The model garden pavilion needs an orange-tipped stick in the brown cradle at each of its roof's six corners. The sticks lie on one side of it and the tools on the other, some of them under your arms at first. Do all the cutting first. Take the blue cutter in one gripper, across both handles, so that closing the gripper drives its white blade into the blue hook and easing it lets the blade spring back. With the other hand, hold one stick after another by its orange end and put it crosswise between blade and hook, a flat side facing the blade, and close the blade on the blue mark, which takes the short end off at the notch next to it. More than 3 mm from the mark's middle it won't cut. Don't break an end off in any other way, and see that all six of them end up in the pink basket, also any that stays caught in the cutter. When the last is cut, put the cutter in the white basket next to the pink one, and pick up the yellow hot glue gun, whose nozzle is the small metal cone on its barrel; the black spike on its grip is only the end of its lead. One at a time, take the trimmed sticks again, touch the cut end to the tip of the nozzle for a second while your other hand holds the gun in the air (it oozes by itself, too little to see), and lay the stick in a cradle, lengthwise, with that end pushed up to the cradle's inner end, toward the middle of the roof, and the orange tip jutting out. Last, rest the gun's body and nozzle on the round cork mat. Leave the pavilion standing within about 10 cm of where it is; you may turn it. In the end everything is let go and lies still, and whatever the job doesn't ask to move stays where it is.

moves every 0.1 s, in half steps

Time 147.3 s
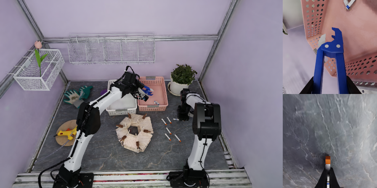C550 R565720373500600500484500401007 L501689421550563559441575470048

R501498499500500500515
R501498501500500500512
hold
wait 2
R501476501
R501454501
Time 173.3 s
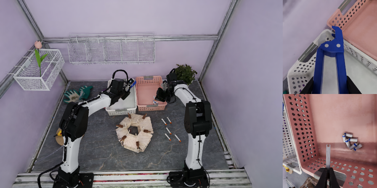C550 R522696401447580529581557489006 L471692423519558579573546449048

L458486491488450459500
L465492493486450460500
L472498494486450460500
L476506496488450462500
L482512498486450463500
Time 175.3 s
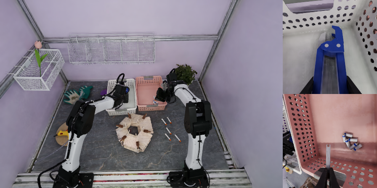C550 R522696401447580529581557489006 L466711423508570571600499491048

L494498506506494503500
L494494506506494503500
L493496504506494503500
L493496504504494504500
L494498503503494503500
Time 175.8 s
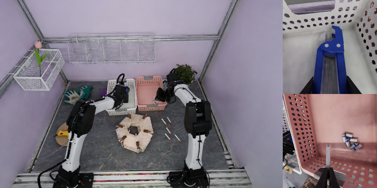C550 R522696401447580529581557489006 L465711423506569572600500492048

L496498501
hold
hold
hold
hold
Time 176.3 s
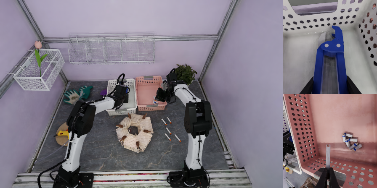C550 R522696401447580529581557489006 L465711423504569573600500494048

hold
R503502500501498496495
R504502501500496492495
R511502503502488482495
R516502504503482472495
R518500502503474463495
R521502496502470456495
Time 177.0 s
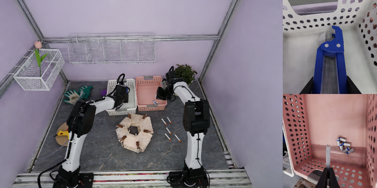C550 R525697404456586528589546497006 L465711423504569573600500494048

R520506492499468453495
R524512487498468452495
R527514485496468450495
R528512486498468449495
R527510487496468450495
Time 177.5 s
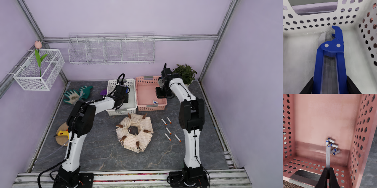C550 R529698405477594523597520516006 L465711423504569573600500494048

R524508487498470452495
R527516485493472462495
R530524482492476472495
R530530482489480480495
R528532480487482487495
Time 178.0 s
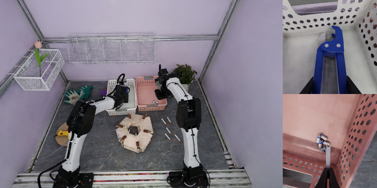C550 R532701404491598520595503532006 L465711423504569573600500494048

R524528473489488491495
R524524468490492493495
R524514468493496496495
R521494476
R514474489
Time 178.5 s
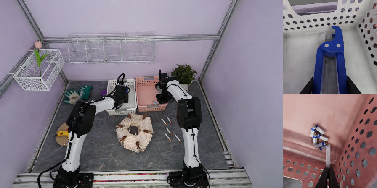C550 R535709400493599512593502536006 L465711423504569573600500494048

R516466487506500500495
R516464485506502500495
R516468482
R517468480
R517470480
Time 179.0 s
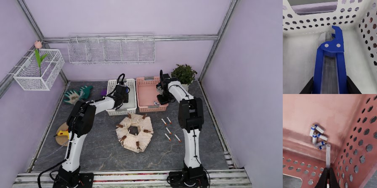C550 R537708398493599514593502536006 L465711423505569573600500494048

R516472482
R513472485
R510474487
R509474489
R507474487
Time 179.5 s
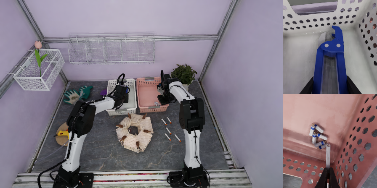C550 R538708397493599514593502536006 L465711423505569573600500494048

R507474487
R507476490
R504482493
R501492496
R499502496
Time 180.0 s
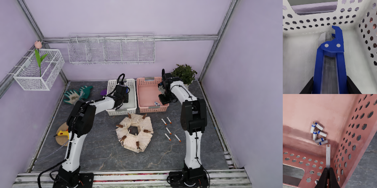C550 R539704396493599516593501536006 L465711423505569573600500494048

R500504497
hold
hold
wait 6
L500498500500500500515
L500500500500500500515
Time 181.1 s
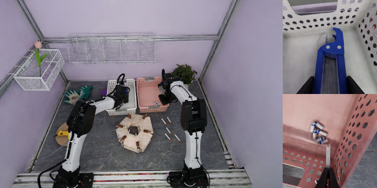C550 R539704396493599515593501536006 L465711423505568573600500494058

L500500500500500500508
L499504499
L499504499
L500504497
L499478499
L500454500
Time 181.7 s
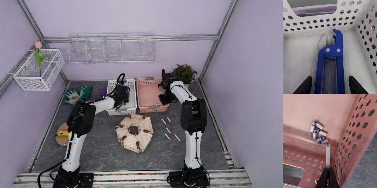C550 R539704396493599515593501536006 L465710424505569573600500493062

L499424501
L499400501
L497410497
R490496510 L493398490
R480490517 L490388484
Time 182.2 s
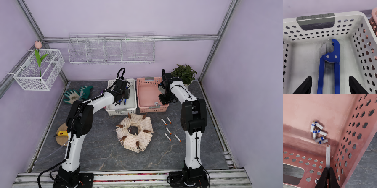C550 R539704396493599515593501536006 L466700425504570572600501493062

R483488520 L490400484
R480480517503500500495 L473404467500490497500
R477474508504500501495 L457416450496478493500
R476474507 L454432447493476493500
R476450507513500504495 L441442440493470493500
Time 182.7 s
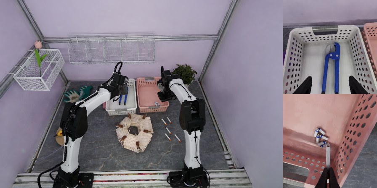C550 R537700399493598518593500537006 L463687421502570571600497500062

R479426507520498506495 L430456432490466493500
R479406504525498506495 L423468424489462494500
R473388496530496507495 L414468424487460493500
R468386484532494507495 L409470424490456493500
R468404481528494506495 L413474429490460493500
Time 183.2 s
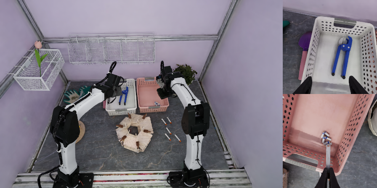C550 R533686397490595529592498539006 L452682410492575566598492520062

R466422474523494506495 L410484429489458494500
R463434474523494506495 L410494429489458494500
R466444471520494506495 L413500431489460494500
R465444467521492504495 L410506429489460494500
R463440469523492506495 L410508431489460494500
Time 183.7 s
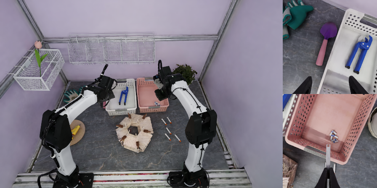C550 R528677389486592536589496545006 L438683400483580557590489542062

R465446467521492504495 L411510433490460496500
R465450464520492506495 L410512431490460496495
R468456462520492506495 L411514430492460494495
R469460460520494506495 L414512430492462494500
R469462460520494506495 L414512430490462493500
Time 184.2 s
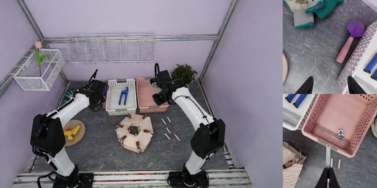C550 R523673379483590540586493551006 L423688390475585547577488563058

R469462460521492507495 L417512430490462493500
R472464463520492509495 L421516429487464493500
R475468463520492509495 L424518426486464491500
R475470463520492509495 L426520424486464491500
R476474464517494509495 L428520425486466491500
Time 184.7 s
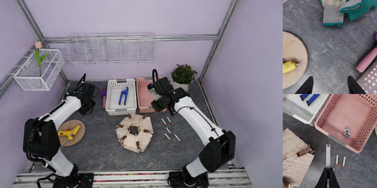C550 R519671368479587544582491557006 L408692381470588536559488580058

R475476463517492509495 L428522422486466491500
R478478463517494509495 L430522420487466490500
R480482463517494509495 L433522423487468490500
R480482463518494510495 L433520423487468490500
R482484465518492510495 L434522425485468490500
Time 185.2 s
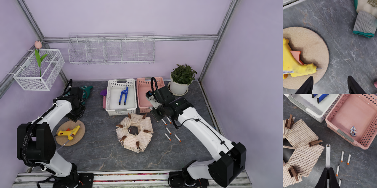C550 R517671358474585547578489562006 L393697371468592524540490591058

R482486467517492511495 L438522423485468490500
R483486469517492511495 L438524420485468490500
R483488469517492511495 L441524420485468490500
R483490469515494510495 L445520422485470490500
R486486483514496509495 L465512439489480491500
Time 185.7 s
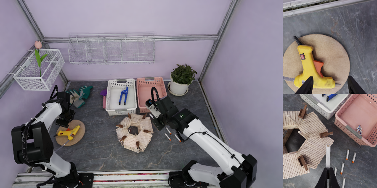C550 R516673348469582549573488567006 L379701362470595512518493598058

R479482498513500510495 L475512443489484491495
R472482508511500509495 L481512446487486493495
R469484508510500510495 L479512445487484493500
R470486510508502509495 L481512446486486494500
R474488511508502509495 L486514449486488494500
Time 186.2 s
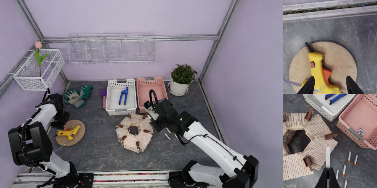C550 R513673347467580550572487568006 L373702358472596508509494599053

R477488511507502507495 L492514452486490494500
R476488513507502507495 L496516453486492494500
R473488515507504507495 L496516453486492494500
R469486517507504507495 L496518453484492493500
R469484520506504509495 L496518453484492493500
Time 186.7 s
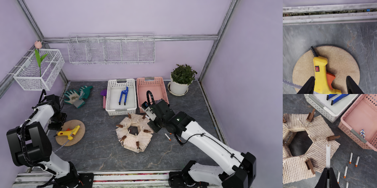C550 R511674347468580550572486568006 L370703355472596506504494600053

R474480520506504509495 L500518458486494494500
R479474518507504510495 L506516460486496494500
R480468517510502510495 L509516463486498494500
R481466515511502511495 L509516463486498494500
R481466515511502511495 L509514463486498494500
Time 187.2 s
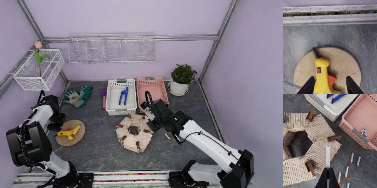C550 R510675348469581549572487568006 L369703354473596506503495600053

R481468515511502511495 L509514463486498494500
R484470513510502510495 L509512469487498496500
R489480508506502506495 L507508479492500497500
R496490504 L503502489
R499496501 L501500496
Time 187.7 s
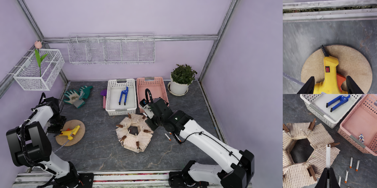C550 R508671350465577553573487567006 L370705350475597499502501600053

hold
R501504499
R501504499
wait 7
L499520501
L499540501
L499552501
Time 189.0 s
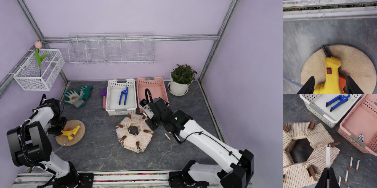C550 R508671350466578553573487567006 L370708349475597499502502600053

L497554506
L494546511
L494540511
L494526511
L496516510
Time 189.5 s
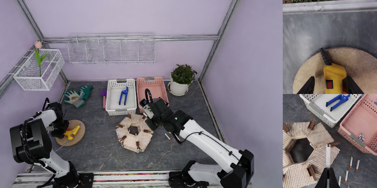C550 R508671350466578553573487567006 L370715349475597499502501600053

L494510508503500503491
L497508506501500501491
L497508503500500500495
L499508501
L499506501
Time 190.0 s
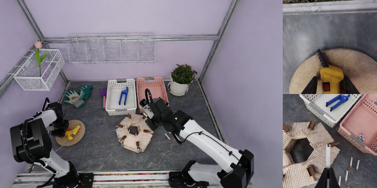C550 R508671350466578553573487567006 L370716350475597500502500600045

L499504499
L499502499500500500460
L499502499500500500460
L500502497497500500473
L500502497497500500473
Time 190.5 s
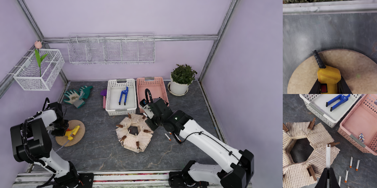C550 R508671350466578553573487567006 L370716350475597501502500600029

L500502497499500501472
L509482497
L517460497
L527438499
L535418502
L545408523507514501490
L553414534513528502490
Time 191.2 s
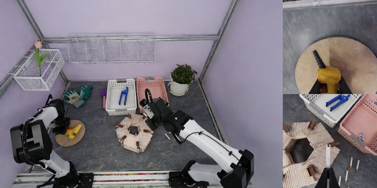C550 R508671350466578553573487567006 L376709351476597499506502600029

L566426539513538499490
L575434542511546497490
L558444536511536497490
L558442541516538496490
L563438544516540496490
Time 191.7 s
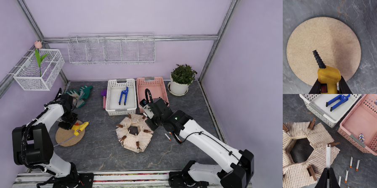C550 R508671350466578553573487567006 L387703357478597506530500596029

L555440541516534496490
L565436549518540496490
L569436547517542494490
L559440540517536494490
L568436546517538494490
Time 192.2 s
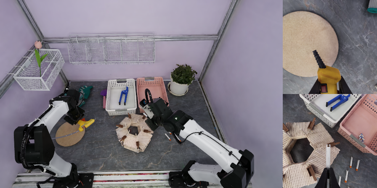C550 R508671350466578553573487567006 L398698364483597515551496586029

L569436547517540494490
L565438546517536494490
L572442547517540494490
L575448547514542494490
L569452544513538496490
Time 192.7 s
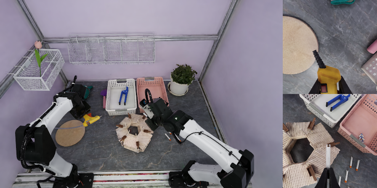C550 R508671350466578553573487567006 L410691371489596524569490571029

L575448547514540494490
L576446549516540493490
L575446547516538493490
L580444550516540493490
L583442550517540494490
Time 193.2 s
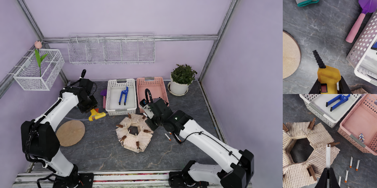C550 R508671350466578553573487567006 L422685379496595530583486553029

L580444547517538494490
L583442547518540493490
L583440547518540493490
L582440549518540493490
L587438549518540493490
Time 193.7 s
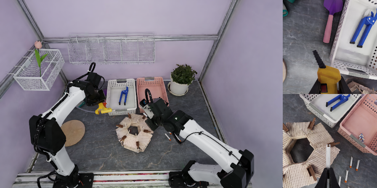C550 R508671350466578553573487567006 L435680386504594535592483534029

L589438547518540493490
L592436547520540492490
L594436545520542492490
L594436542521542493490
L590440537521540493490
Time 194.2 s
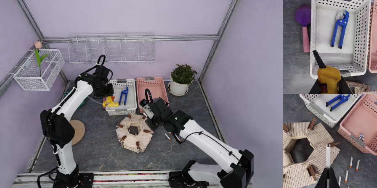C550 R508671350466578553573487567006 L451673396515590540598480509029

L596448526521542493490
L602456515521544493490
L596460509520542492490
L603462505521542490490
L607460506526542489490
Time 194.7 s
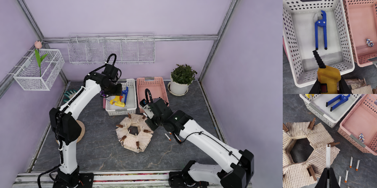C550 R508671350466578553573487567006 L466673397523589539597481485029

L603458508528540486490
L607450512530540485490
L600448516527536485490
L585450520526530486490
L575450510521524487490
